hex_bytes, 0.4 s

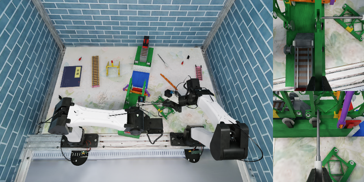R 180 773 355, -76 63 12, 18 2 98, 11. L 27 718 248, 8 86 50, 98 1 -17, 11. Camera 890, 2 87 49, 100 -2 0

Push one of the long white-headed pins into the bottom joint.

800800800800800800FFF81180F804800800800FFF
